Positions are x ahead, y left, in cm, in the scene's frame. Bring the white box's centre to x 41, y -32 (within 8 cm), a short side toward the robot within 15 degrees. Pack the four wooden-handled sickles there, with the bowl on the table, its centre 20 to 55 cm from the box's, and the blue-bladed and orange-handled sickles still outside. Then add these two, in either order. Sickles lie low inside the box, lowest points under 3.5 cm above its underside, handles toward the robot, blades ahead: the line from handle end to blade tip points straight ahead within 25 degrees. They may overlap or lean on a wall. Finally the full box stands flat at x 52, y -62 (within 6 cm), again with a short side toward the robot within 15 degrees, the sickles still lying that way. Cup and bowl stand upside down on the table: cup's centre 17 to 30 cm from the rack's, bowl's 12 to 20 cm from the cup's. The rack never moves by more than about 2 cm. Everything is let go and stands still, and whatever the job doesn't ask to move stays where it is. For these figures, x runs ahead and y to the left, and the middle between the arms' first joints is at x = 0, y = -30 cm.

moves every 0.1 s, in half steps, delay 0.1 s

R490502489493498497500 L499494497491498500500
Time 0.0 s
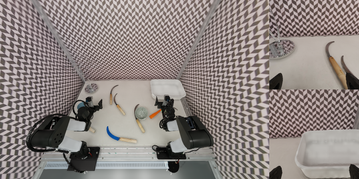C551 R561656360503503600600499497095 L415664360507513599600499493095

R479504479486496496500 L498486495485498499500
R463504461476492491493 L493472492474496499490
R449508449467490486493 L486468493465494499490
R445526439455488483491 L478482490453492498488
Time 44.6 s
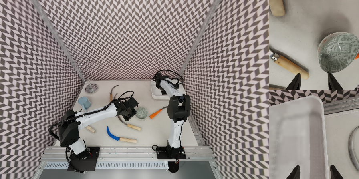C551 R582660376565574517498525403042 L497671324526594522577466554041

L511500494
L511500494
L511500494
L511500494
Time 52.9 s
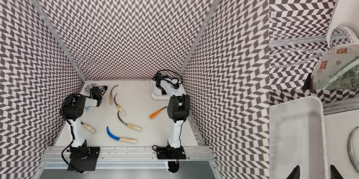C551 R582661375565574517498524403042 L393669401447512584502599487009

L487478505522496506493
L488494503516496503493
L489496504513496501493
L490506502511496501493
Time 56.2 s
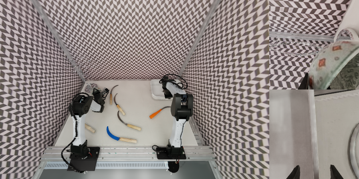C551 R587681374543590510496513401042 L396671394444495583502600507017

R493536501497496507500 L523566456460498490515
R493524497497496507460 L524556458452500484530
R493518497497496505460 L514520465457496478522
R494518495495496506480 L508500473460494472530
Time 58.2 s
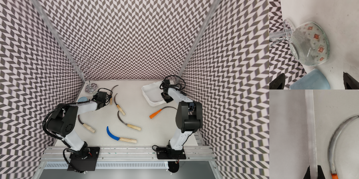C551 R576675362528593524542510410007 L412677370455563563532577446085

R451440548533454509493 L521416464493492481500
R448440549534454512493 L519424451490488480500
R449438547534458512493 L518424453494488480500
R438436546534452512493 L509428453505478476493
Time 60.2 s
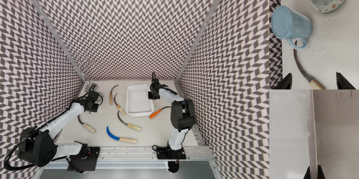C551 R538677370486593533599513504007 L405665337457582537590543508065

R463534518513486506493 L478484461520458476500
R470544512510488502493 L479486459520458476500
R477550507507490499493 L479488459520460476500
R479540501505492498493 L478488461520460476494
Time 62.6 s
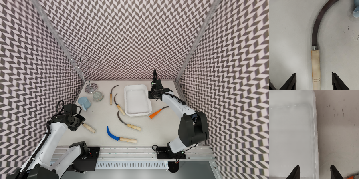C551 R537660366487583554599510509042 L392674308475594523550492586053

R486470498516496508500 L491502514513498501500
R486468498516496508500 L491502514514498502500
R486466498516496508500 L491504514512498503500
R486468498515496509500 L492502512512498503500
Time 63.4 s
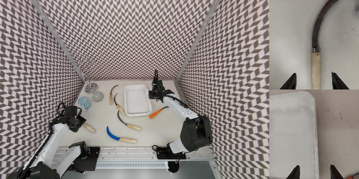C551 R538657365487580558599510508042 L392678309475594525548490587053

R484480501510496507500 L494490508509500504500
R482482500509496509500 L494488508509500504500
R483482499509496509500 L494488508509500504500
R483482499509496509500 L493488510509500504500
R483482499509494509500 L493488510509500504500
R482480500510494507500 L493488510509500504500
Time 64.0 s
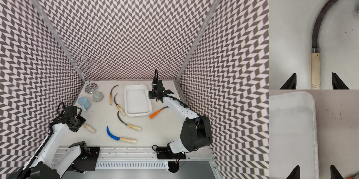C551 R538658365487580558599510508042 L392678309475594525548490587053

R482478500510494507500 L494488508509500504500
R482478500510494507500 L494488508509500504500
R482478500510494507500 L494488508509500504500
R484478501510494507500 L495490506507500503500
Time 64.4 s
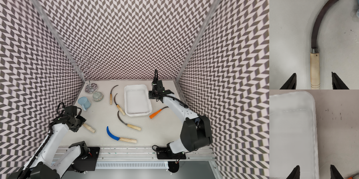C551 R538658365487580558599510508042 L392677309475593526548489587053

R484478501510494507500 L495490506507500503500
R485480499507496508500 L496490505507500503500
R485486499506496507500 L496490505507500503500
R486488498506496507500 L496490505507500503500
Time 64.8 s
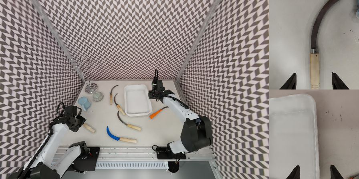C551 R537656366487579560599510508042 L392677309475593526548489587053

R487488499506496507500 L495492506505500503500
R487488499506496507500 L495492506505500503500
R487488499506496507500 L496492505
R487488500506496507500 L496492505
R487488500506496507500 L496492505
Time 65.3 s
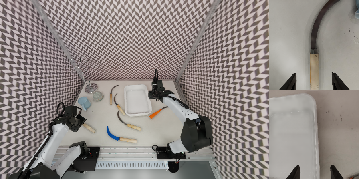C551 R537656366487579560599510509042 L392677309475593527548488587053

R488488501505496504500 L496492505
R489490499505496504500 L496492505
R489492499503496504500 L496492505
R489492499503496504500 L496494505
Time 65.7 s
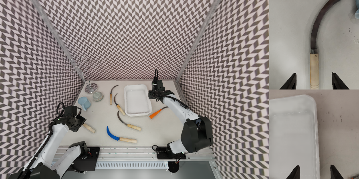C551 R537656366486578560599510509042 L391677310475593527548488587053

R489492499503496504500 L496494503
R491492500503496504500 L498496504
R491492500503498504500
R491492500503498504500
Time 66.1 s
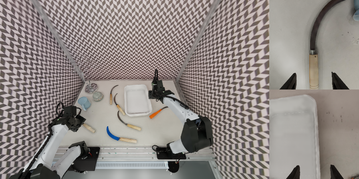C551 R537656366486578560599510509042 L391677310474592528548487587053

R491492500503498504500
R494492499503498504500
R494492499
R496492500
R496496500
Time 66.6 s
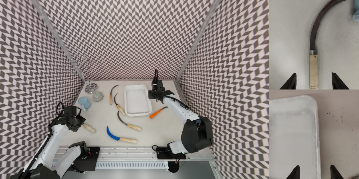C551 R537655366486578561599511509042 L391677310474592528548487587053

R496496500
R496496500
R494498499 L506520501501496503500
R496498500 L514542502499490502500
R496496500 L514572502499484502500
R496498500 L512586503500480500500
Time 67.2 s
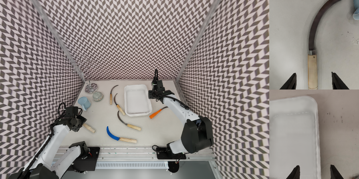C551 R537655366486578561599511509042 L393681310473592528548487587053

R496498500 L499580506502482501500
R496498500 L492566512506486501500
R494498499 L491542515510490502500
R494498499 L491524515510494502500
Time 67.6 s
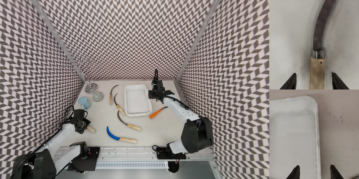C551 R537655366486578561599511509042 L394694309472593524543490590053

R496498500 L495516511508496502500
R496498498 L496516503
R496498498 L497518496
R496498498 L497520492
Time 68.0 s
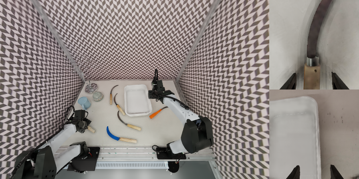C551 R536655366486578561599511510042 L393695312471592528543486589053

R496498498 L498520490496496500460
R496498498 L500520487494496499460
L502518486495496497468
L502516486495496497478
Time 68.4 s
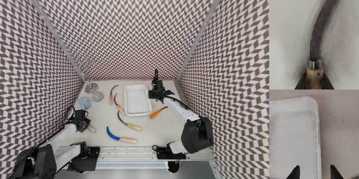C551 R536655366485577561599511510042 L393695313470591529543486589023

L503516484495496497478
L503516484495496497478
L503516484495496497490
L503516484495496497490
L503516484495496497490
L503516484495496497490
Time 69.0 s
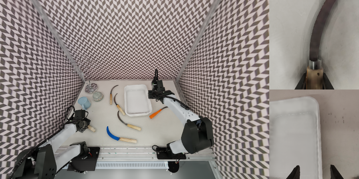C551 R536655366484577561599512510042 L393695313470591529542486589023

L503494484495498497490
L503472484495498497490
L503442484493498497490
L503414493
L502402501
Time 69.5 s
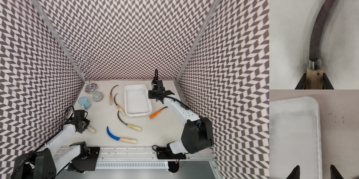C551 R536655366484577561599512510042 L393689312470592527542487590023

L503404495
L506412483493498497490
L507410481493498497490
L506434483495498497490
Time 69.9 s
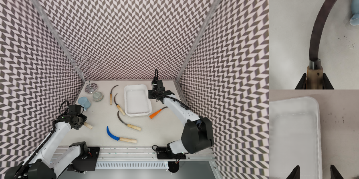C551 R536655366484577561599512510042 L393674313470591528542486590023

L525442494495502497490
L544446505495508497490
L554440517496510498490
R494502493500494500500 L559450525500508500490
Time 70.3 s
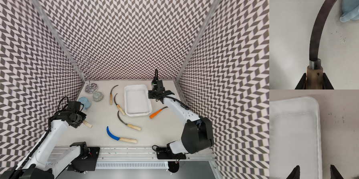C551 R536655366484577561599512510042 L399666315473592528547487587023

R490504484499490497500 L562468527499506502490
R485506475497486496500 L570482529499508502490
R486500482499486497500 L543486520
R482504472498480495500 L544482525504502502490
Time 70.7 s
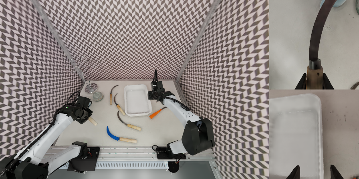C551 R534655363482578561598512513042 L411664320476593529555489583023

R479508459495474491500 L551480533504504502490
R472514447494468489500 L568478543504510502490
R478510458495474491500 L549480532504506502490
R478512457494472490500 L546480533506504501490
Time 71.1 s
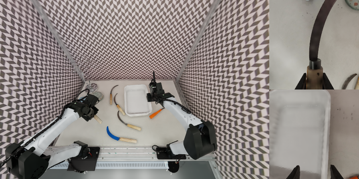C551 R531656358478578558597510524042 L420663324477593529560490579023

R478514452493470488500 L554478536506506501490
R473518441491464487500 L572478545506510501490
R478514452492472489500 L555482534504508500490
R480514453492472489500 L550482535506506501490
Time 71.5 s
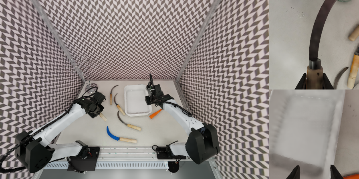C551 R527657352473580553593506537042 L430663330479593531565490575023

R478516448492470489500 L555480537506508501490
R472520438491464487500 L574478546504512502490
R481516451492472489500 L555482533504510502490
R481516451492472489505 L551482533504508502490
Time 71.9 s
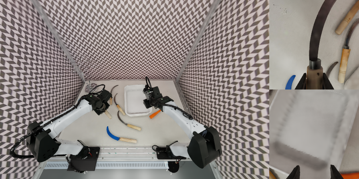C551 R523658345470582548587504549042 L440662336482593533570489570023

R481518447492470489500 L554482532504510502490
R474520437491464487500 L572480540504514502490
R482514449492472489500 L554484530504510502490
R484514450492472489500 L553486529502512501490
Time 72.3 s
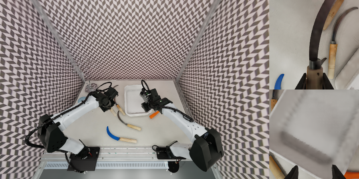C551 R519659339467584542580501560047 L450661341484592535574488566023

R483518448490470489500 L555484533501512503490
R477520436491464487500 L573482541501516503490
R484516450492472489500 L556486526501514503490
R484516448490472489500 L552488522501514503490
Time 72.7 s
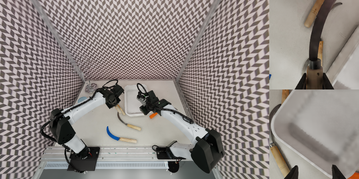C551 R515660332465586536571499570047 L460660347487592537578486561023

R483516446490470489500 L554484526501516503490
R477518436491466487500 L572482539501518503490
R485514451492472489500 L558488527499516502490
R488514450492472489500 L554490521498516504490
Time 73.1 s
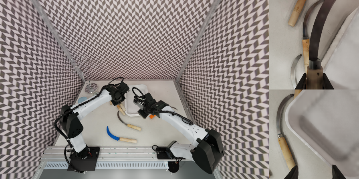C551 R511662325464588530561498579047 L470659353490591539582485555023

R487516448490472489500 L556490522496518505490
R480518435489466486500 L573486532498520504490
R486514449490474489500 L557490520497516501490
R489526453490474489500 L551498513496516505490
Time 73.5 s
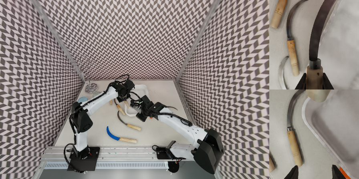C551 R507663318464590523550498587047 L480658359492591541586485549023

R489536457492476489500 L548498511494516504490
R486544454490474489500 L556496517496518503490
R488544459490476489500 L551502513495516502490
R490534473493482492500 L533502500494514504490
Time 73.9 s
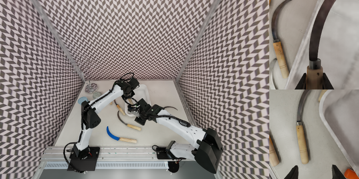C551 R505666313465592518541498591047 L488658363494591541589486544023

R494536484494488493500 L518510495494510504490
R497538488494490495500 L505516489494506504490
R498538490494492495500 L505518489496506503490
R497536492495492496500 L506524492496506503490
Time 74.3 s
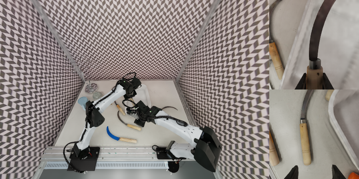C551 R505670311466593516538498592047 L489660364494592540590488542023

R497532492495494496500 L510520494
R497532492495494496500 L514508498
R496532494495494496500 L514506498
R499530493495494496500 L512506497
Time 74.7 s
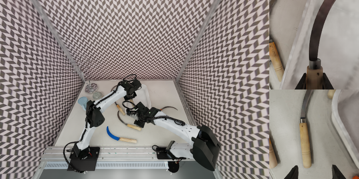C551 R504673311465592516537498593047 L490664364493592539590489541023

R499524493495494496500 L511502496
R501518494495494496500 L509496495
R501516494495494496500 L509496495
R502516492494494495500 L507496494
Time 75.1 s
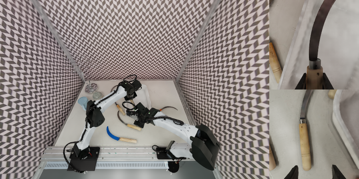C551 R504674311465592517537497593047 L490665364494592539590489541023

R502516492494496495500 L507494494
R502516490494496495500 L507496494
R502516490494496495500 L507494494
R502516490494496495500 L507494494
R504516491494496495500 L506494492
R504516491494496495500 L506494492
R504516491494496495500 L505494494
R504516491494496495500 L507494494
R504516491494496495500 L507492494
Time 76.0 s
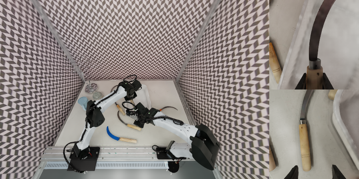C551 R504674311465592516537497593047 L490665364494592539590489541023

R504514491494496495500 L507494494
R503510493495496496500 L507494494
R503506493 L507494494
R503504493 L507492494
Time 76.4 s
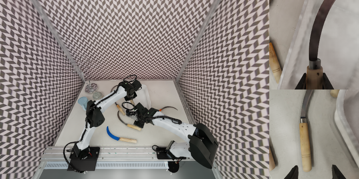C551 R504676311466593515536498593047 L490665364494592539590489541023

R505504494 L507494494
R505504494 L507494494
R503502495 L505494494
R503502495 L505494494
R503502495 L504494495
R503502495 L504492495
R503502495 L504492495
R503502495 L504492495
R503502495 L504512495
R502500496 L504530495
L504556495
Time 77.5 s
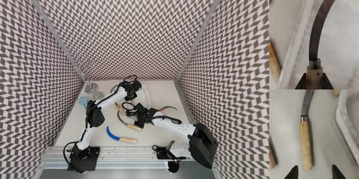C551 R504676310467593514535499594047 L490670363492592538591491541023

L507558499
L514542504506502492490
L518536509508502488490
L520536514510502487490
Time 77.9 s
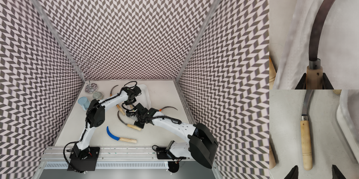C551 R504676310467593513535499594047 L488683361490593535591494541023

L517522510510502489490
L514516509506502492490
L517510510506502492490
L514518509505502494490
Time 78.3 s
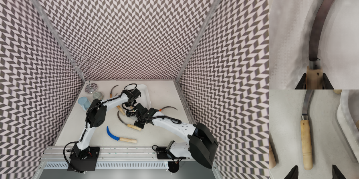C551 R504676310467593513535499594047 L490689362493592537591490541023

L508532502
L504526500
L506516501
L506508501501502498514
